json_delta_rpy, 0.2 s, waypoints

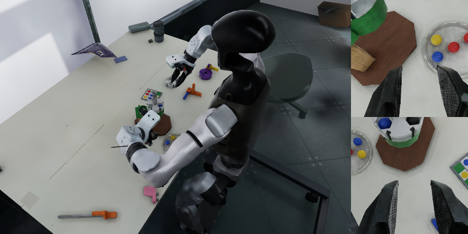R 268 -87 189, 27 50 -82, 88 -48 0, 27. L 233 111 115, 0 -72 -70, -98 14 -15, 31. Camera -109 506 825, 34 -54 -77, -84 -53 0

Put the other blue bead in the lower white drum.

{"right": {"position": {"x": 1.4, "y": -1.3, "z": 0.0}, "rotation": {"roll": -0.1, "pitch": -0.4, "yaw": -0.1}, "grip": 0.32}, "left": {"position": {"x": -9.0, "y": -8.0, "z": -15.4}, "rotation": {"roll": 9.8, "pitch": 0.8, "yaw": -6.5}, "grip": 0.36}}
